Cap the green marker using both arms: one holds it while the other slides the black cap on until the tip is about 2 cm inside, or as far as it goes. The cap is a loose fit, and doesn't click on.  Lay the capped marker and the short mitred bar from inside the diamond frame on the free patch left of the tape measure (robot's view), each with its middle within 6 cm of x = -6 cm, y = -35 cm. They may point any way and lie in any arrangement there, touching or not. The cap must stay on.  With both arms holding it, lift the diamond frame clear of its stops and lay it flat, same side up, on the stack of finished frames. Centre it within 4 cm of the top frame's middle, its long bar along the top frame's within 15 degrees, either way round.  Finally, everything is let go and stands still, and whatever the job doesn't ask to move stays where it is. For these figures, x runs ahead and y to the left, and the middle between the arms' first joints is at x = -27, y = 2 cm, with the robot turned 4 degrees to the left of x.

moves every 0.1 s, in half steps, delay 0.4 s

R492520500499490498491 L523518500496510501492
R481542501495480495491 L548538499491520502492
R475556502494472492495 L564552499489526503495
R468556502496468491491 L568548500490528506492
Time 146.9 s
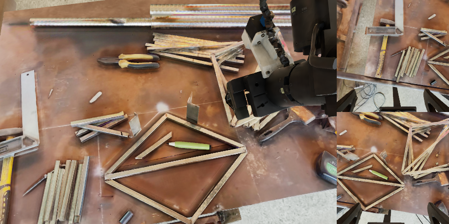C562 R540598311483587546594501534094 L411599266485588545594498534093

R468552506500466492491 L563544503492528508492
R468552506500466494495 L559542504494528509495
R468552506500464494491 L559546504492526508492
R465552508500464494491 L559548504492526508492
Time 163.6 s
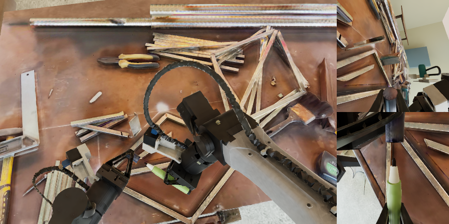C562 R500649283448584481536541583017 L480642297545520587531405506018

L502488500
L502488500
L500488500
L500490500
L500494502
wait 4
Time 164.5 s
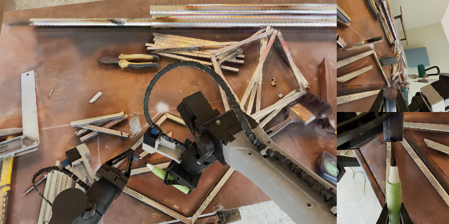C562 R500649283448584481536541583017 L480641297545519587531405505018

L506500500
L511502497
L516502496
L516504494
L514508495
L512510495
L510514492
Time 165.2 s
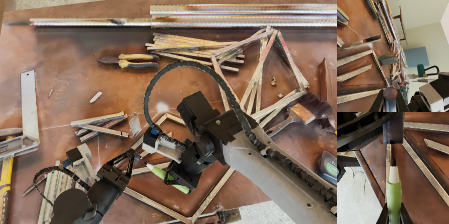C562 R500649283448584481536541583017 L481640297546518587531405504018

L511518490
L511522488
L516524487
L520524486
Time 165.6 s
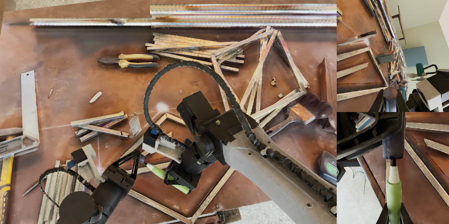C562 R500649283448584481536541583017 L484639296546517587530405502018

L523526483493504502490
L516526487493502502490
L511526490493500502490
L513528489493500502490
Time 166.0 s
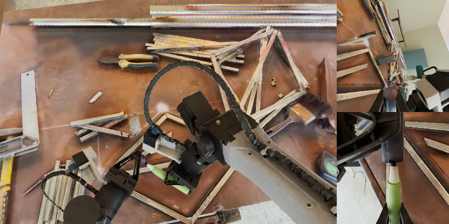C562 R501649283449584481537542583017 L485639296544516589530405502018

L514528487493502502490
L514528487493504502490
L514528487493506502490
L513528489491508502490
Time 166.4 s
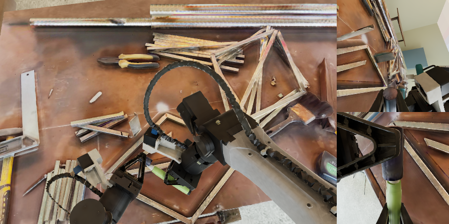C562 R501649283449584481537542583017 L487640295544515589530405502018

L513528489491508504490
L514528487491508504490
L513528489491508504490
L513528489491508504490
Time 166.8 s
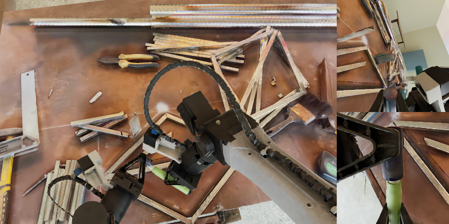C562 R501649283449584481537542583017 L487640295542514590530405501018

L513528489491508504490
L513528489491508504490
L513528489491508504490
L513528489491508504490
L513526489491508504490
L511526488491508504490
R495498503 L511524490491506504490
R495498503 L509524490491506504490
R495498503 L509524490491506504490
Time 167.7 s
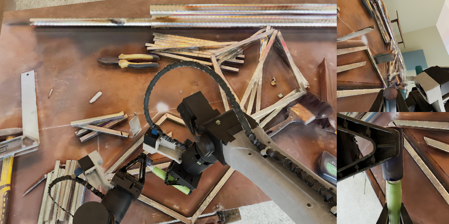C562 R501649283449584481538541583017 L487640294542514590530405501018

R495498503 L509524490491506504490
R495498503 L509524490491506504490
R495498503 L509524490491506504490
R495498503 L509522490491506504490
R495498503 L509522490491506502490
R495498503 L508522492491506502490
R495498505 L508522492493506502490
R495498505 L508520492493506502490
R495498505 L508520492493506502490
R493498502 L506520491491506502490
R493496502 L506520491491506502490
R495498503 L506520491491506502490
R495498505 L507520489491506502490
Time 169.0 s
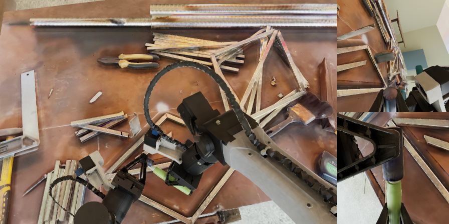C562 R501649283450584481538541583017 L488640294542515589530405501018

R495498505 L506520491491506502490
R493496502 L506520491493506502490
R493496502 L506520491493506502490
R493496504 L495516497493506502490
R495496505 L484512504493506502490
R495496505 L473510510493506502490
R493496504 L463506517493502504490
R493496502 L458504520493498504490
R496498501 L455504522494494507490
L453506523496490507490
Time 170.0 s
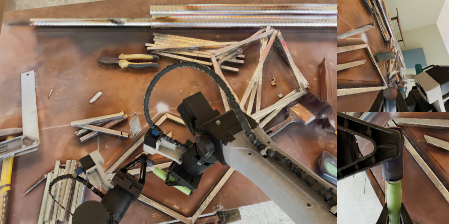C562 R501649282450584481537541583017 L487640294546515587529404501018

R505500497 L456508520496488507490
R507502496495502497490 L453506521498486508490
R508502494495502497490 L449506524498484510490
R508502494495502497490 L446506528498482510490
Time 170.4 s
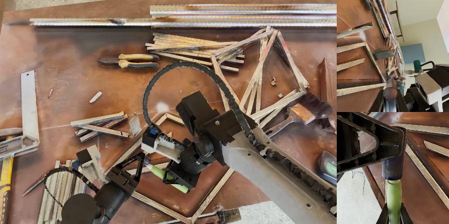C562 R500649283448583482536540584017 L486639295551515585528404501018

R510504494495502495490 L441504529498480510490
R510504492493502494490 L441506529500478510490
R513504491493502494490 L444506525500478510490
R513504491494502492490 L447508524500476510490
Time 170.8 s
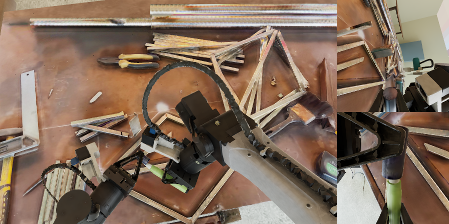C562 R499649284447583482535540585017 L486639296554516582527404501018

R513506491494502492490 L447508524500476510490
R515506491492502492490 L447508524500476510490
R515506491492502492490 L449508524500476510490
R515506491492504492490 L449508524500476510490
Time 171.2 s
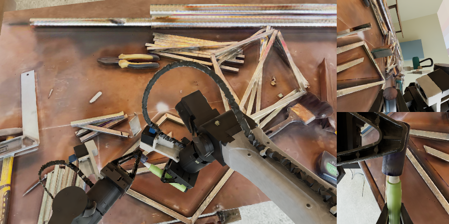C562 R499648284446582483534540585017 L485639296556516581526404500018

R515504491494504492490 L449506524500474510490
R515504491494504492490 L449506524500474510490
R513504491494504492490 L449506524500474510490
R515504491492504492490 L449506524501474511490
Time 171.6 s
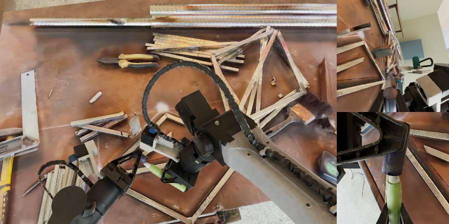C562 R499648284446582483534540585017 L485639296556516581526404501018

R515504491492504492490 L449506524501474511490
R515504491492504492490 L451508525500476510490
R515504491494504492490 L451508525500476508490
R515504491492504492490 L451508523500476508490
R515504491494504492490 L453508521500476508490
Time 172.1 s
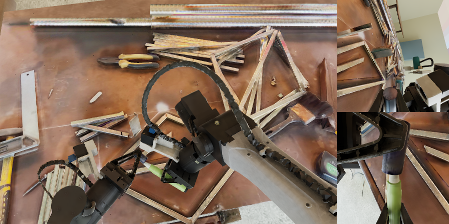C562 R499648284446582483534540585017 L484639296556516581527404501018

R515504491494504492490 L456508520500478508490
R515504491494504492490 L456508520500478508490
R515504491494504492490 L456508520500478508490
R515504491494504492490 L456508520500478508490
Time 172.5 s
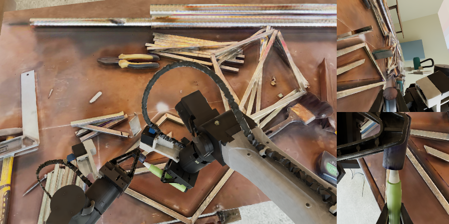C562 R499649284446582482534540585017 L484639297555516582528404500018

R513504491494504492490 L456508520500478508490
R510504494495504495490 L463506517499480506490
R508504494495502495490 L482482514508488500490
R508504492495500495490 L499464512515494498490
R506502491495500495490 L505456512518498494490
R506502491497500495490 L507454512518500494490
R506502493497500495490 L510454511518502494490
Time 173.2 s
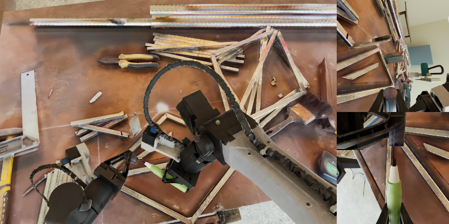C562 R499649284446582482535541584017 L478645298546526585533406511018

R506504493497500495490 L510454511518502494490
R506504491497500495490 L510452511520502493490
R506504491497500495490 L510450511520502493490
R506504491495500495490 L510450511520502493490
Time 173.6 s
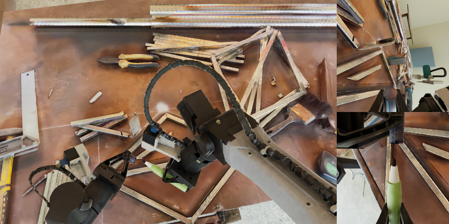C562 R499649284446582482535541584017 L477646298545527585533407512018

R506504491495500495490 L500500500500500500490
R506504491495500495490
R506504491497500495490 L500496502
R506504491497500495490 L504476507509500496490
R504502493 L507464512516500496490
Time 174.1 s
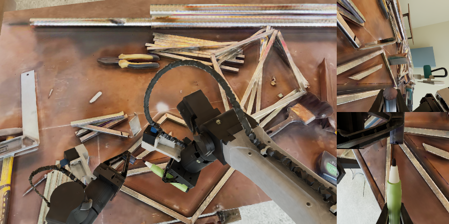C562 R499649284446582482535541584017 L477647298545529585534407513018

R506504493 L507460512518502494490
R506504493 L509458513518502494490
R506504493 L509458513518502494490
R506504493 L509456515518502494490
